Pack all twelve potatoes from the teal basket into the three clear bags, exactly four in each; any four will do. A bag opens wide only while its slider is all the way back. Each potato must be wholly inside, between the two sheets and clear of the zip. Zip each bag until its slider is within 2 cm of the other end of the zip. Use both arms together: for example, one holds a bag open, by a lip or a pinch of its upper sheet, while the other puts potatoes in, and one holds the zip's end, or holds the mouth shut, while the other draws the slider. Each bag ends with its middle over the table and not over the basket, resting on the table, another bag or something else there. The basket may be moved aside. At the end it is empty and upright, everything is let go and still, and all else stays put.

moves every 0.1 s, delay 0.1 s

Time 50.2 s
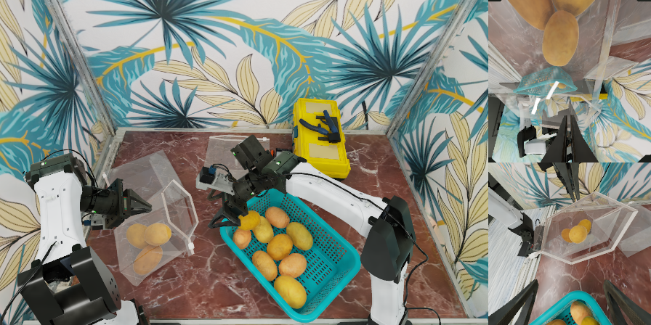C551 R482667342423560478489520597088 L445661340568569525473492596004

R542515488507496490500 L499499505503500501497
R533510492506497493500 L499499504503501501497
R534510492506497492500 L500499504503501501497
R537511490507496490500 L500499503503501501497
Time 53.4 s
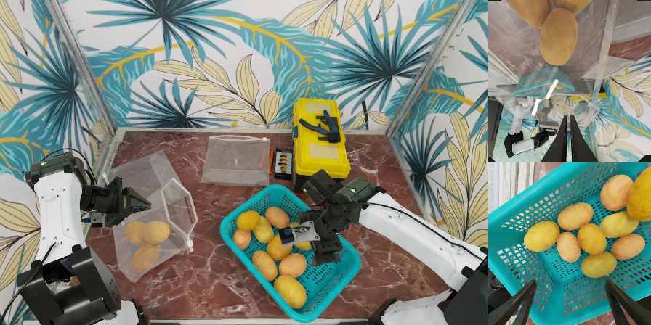C551 R545686326474596493480502598091 L445661341567569527473488596004

R502503497
R501502498
hold
hold
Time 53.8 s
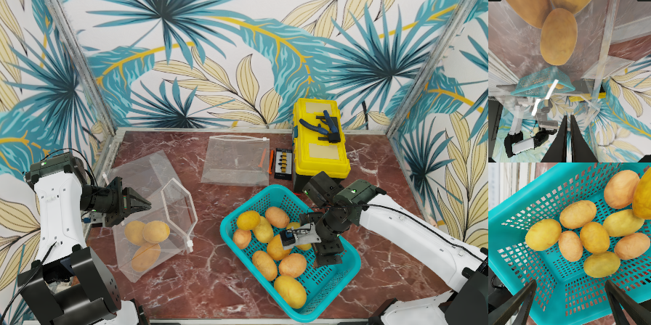C551 R546687325474596492480503598091 L445661341567569527473488596004

hold
hold
R497514500501499500491
R495529500501498500491
R494540500501498500484
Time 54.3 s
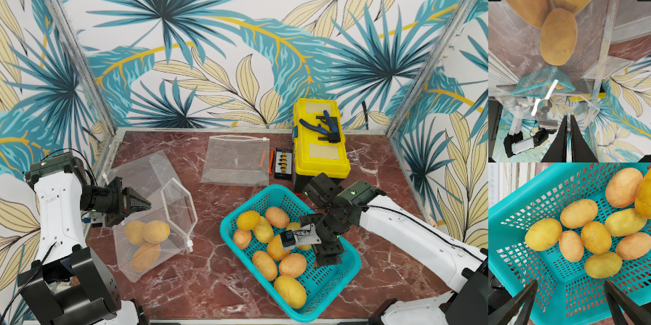C551 R547689324475596492480503598086 L445661341567569527473488596004

R492542504502498501488
R488540506502497501489
R486538506502497502495
R484535505503498502500
